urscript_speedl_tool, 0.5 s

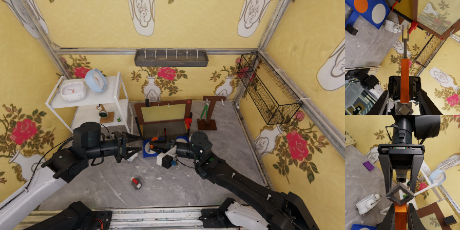R -73 513 277, -99 2 15, 8 -81 58, 16. L -131 518 289, 84 38 38, 10 -80 59, 43. Camera 801, 1 76 65, 100 -1 0

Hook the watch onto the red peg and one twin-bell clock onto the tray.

speedl(in_tool([0.000, -0.001, 0.000, 0.00, 0.00, 0.00]), a=5) # right
rq_move(255) # right
speedl(in_tool([0.014, 0.014, 0.047, -0.07, 0.03, -0.01]), a=5) # left
rq_move(132) # left
